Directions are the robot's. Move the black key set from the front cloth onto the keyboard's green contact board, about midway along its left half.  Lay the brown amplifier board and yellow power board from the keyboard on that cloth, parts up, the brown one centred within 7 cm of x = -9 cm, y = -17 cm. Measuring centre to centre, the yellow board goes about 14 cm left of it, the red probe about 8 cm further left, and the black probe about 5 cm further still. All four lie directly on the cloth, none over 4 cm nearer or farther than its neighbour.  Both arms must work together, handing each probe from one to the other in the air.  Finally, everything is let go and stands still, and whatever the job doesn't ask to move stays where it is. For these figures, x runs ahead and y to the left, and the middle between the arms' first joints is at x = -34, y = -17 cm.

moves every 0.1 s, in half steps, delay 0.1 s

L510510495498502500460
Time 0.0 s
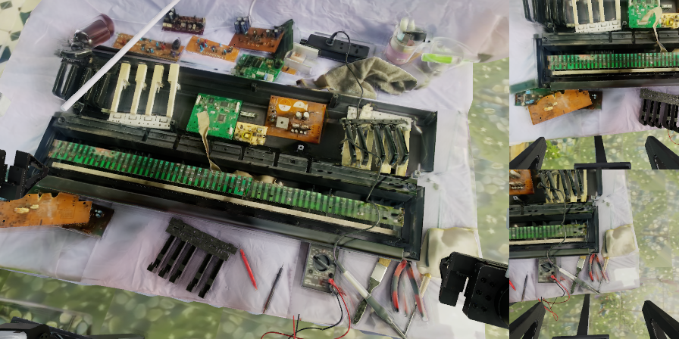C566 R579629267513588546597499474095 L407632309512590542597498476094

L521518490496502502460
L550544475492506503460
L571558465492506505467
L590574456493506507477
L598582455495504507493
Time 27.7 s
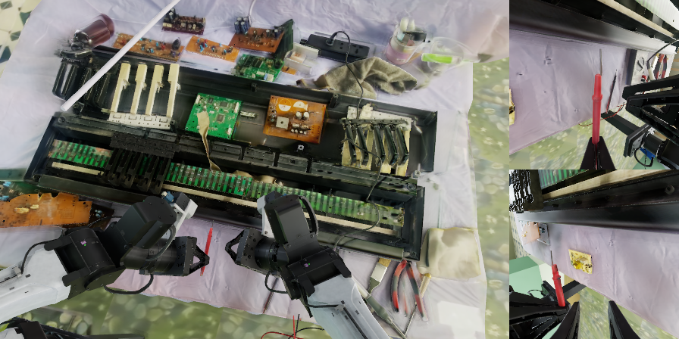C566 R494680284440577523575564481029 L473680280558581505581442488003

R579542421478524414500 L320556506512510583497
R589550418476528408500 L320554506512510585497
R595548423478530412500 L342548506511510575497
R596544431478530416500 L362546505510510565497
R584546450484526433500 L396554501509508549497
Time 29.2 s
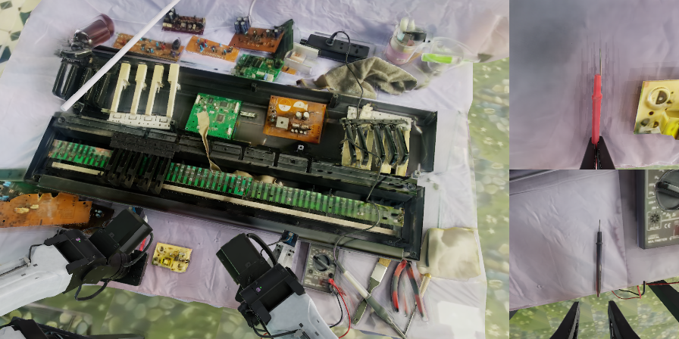C566 R510692266505599512592500460029 L436706281503599511598499478003

R504502498 L490504505
L490504503
L490502503
L490502503
L492502501
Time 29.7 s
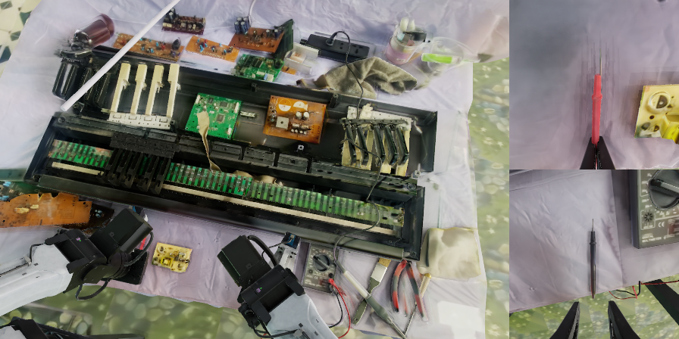C566 R510692265506599511591499459029 L435706282503599512598500479003

L496500500
hold
hold
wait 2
L500500498500500500521
L500500500500500500521
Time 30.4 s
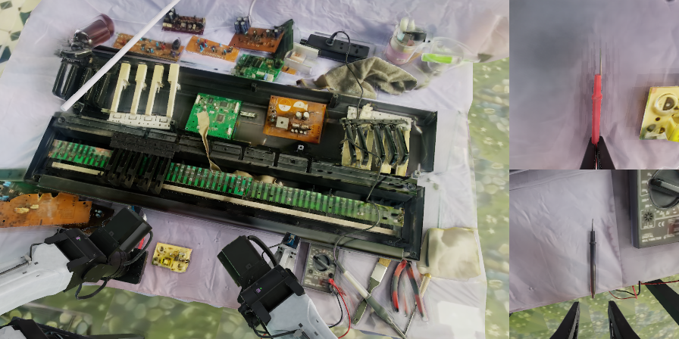C566 R510692265506599511591499460029 L435706282502599512598501479005

L500500500500500500516
hold
hold
hold
R503508512 L500486500
R508518523 L500472500
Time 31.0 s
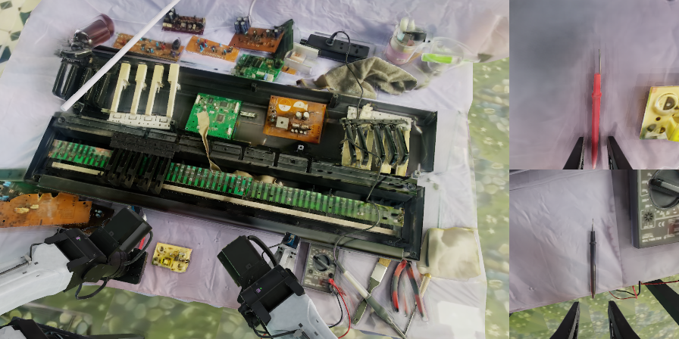C566 R510692265506599511591499460029 L435706282502599512598501479023

R515534537 L502440502
R522550548 L507408507
R522558542 L509406509506500495500
R515556535498494500500 L502424502
R506548524498494502500 L493460493
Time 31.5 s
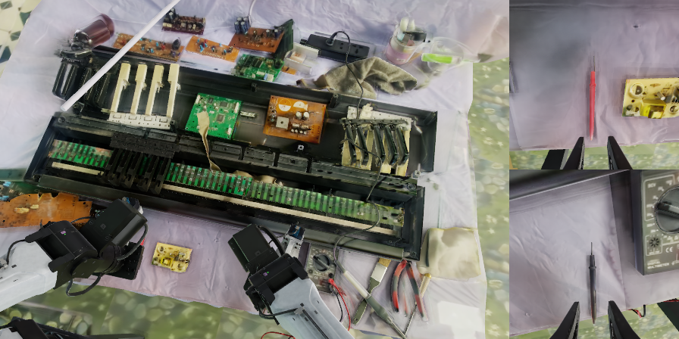C566 R513699271507599512591499458029 L436695283503599514598500479023

R502542518 L493480491
R501538512 L498486496
R501534506 L504486504
R500524504 L507486507
R500518504 L509486507
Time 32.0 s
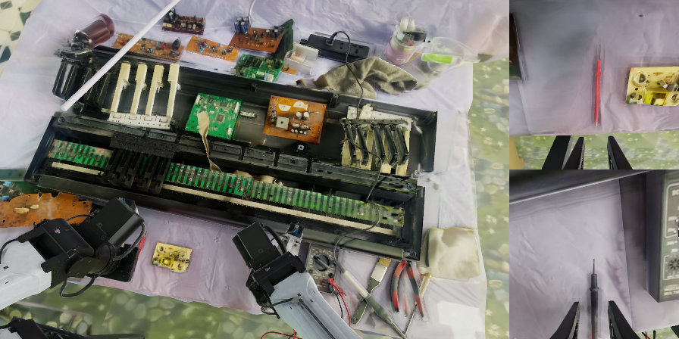C566 R514704273506599513591500459029 L434693281500599510598502479023

R500514504 L509486507
R502514502 L507488507
R504514500 L504494504
R504514500
R504510500
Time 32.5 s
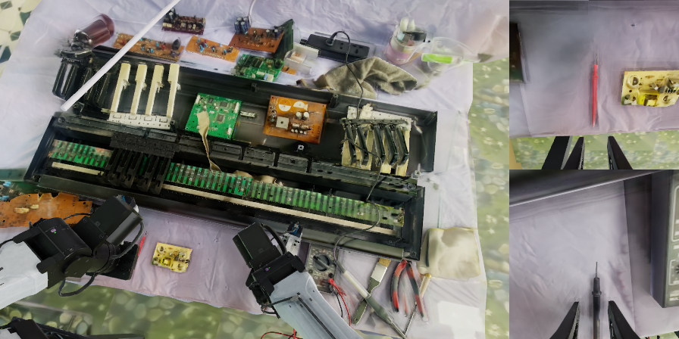C566 R514706274506599512592500460029 L435691282502599512598501479023

R500506500
hold
hold
hold
R498498500500500500471
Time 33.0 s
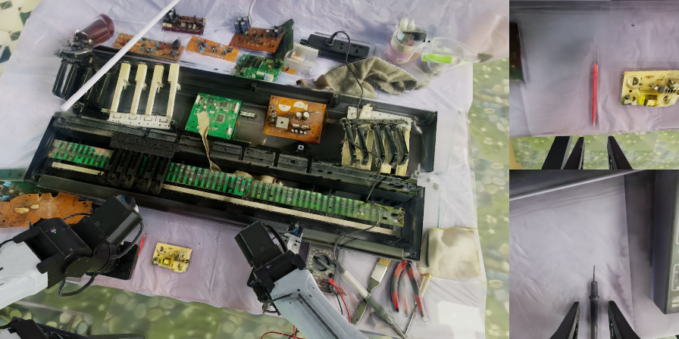C566 R514706274505599511592499460029 L435691282502599512598501479023

R498498500500500500471
R500498500500500498489
R500498500500500498495
R500498500500500498495
R500498500500500498495
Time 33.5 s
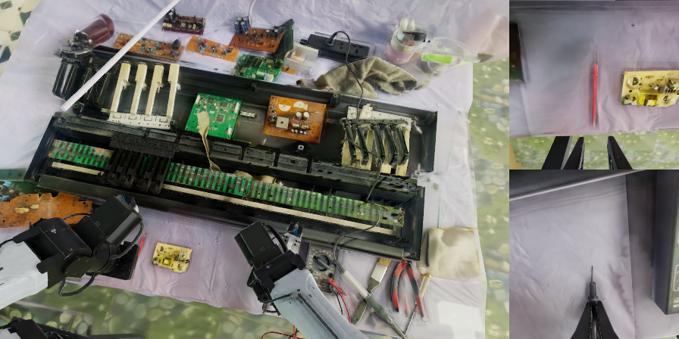C566 R514706274505599511592500460006 L435691282502599512598501479023

R500480500 L508496499498500496500
R502462500 L514494499497500494500
R491428509505498510495 L536482497496500482500
R479398516508496519495 L558472495493498472500
R447392531516488547495 L588456492490496457500
R424400545522482566495 L612444490489496445500
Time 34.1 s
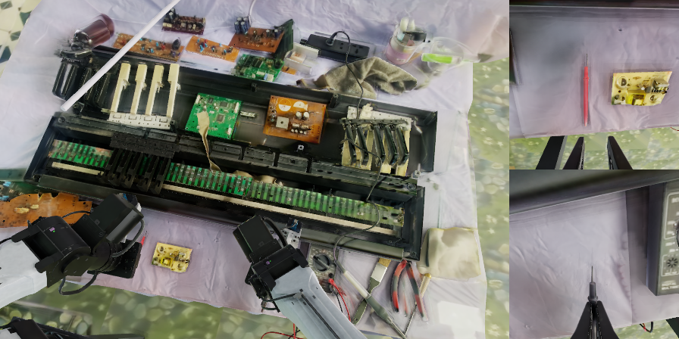C566 R511696276498599513592507462006 L440688282510599511598492480023

R406420551526474582495 L631434488486496433500
R389430556528470592495 L643426487485496427500
R385432557531468594495 L647424487485496425500
R386426555532470591495 L646422489485496425500
R406428547531474574495 L634438492488496433500
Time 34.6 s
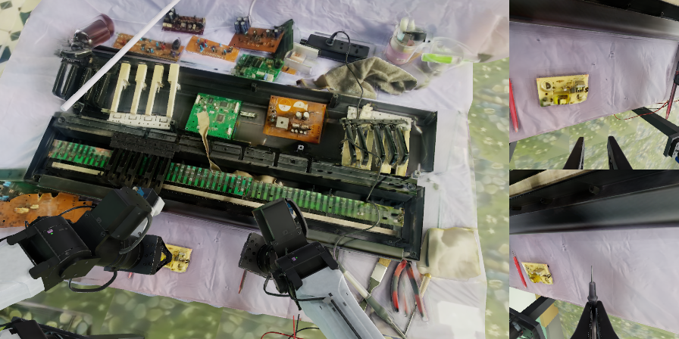C566 R498688284456588520583548473006 L460679280541591506590460484023

R425440537525480558495 L624452497489496443500
R452458522518484539495 L606486500492498459500
R471476513512490525495 L589518502494500474500
R485482507507494515495 L568534502495500484500
R490486505507496511495 L556538501497500488500
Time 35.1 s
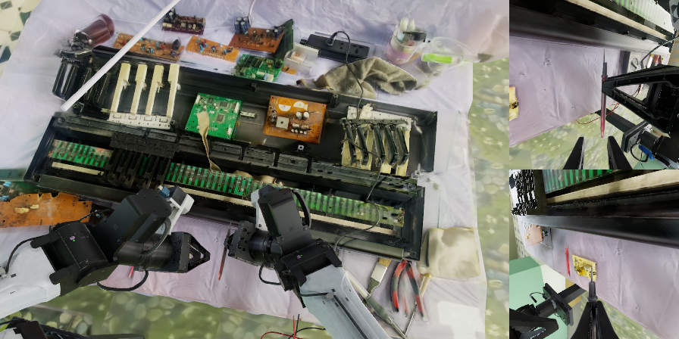C566 R488681289433571523570570485006 L479675280562578504578438489023

R492488503507496509495 L544532502499500490500
R494490505507498507495 L538528503499500492500
R494490503505498506495 L526522502499500494500
R496490502504498504495 L518516500
R498492502 L512512499
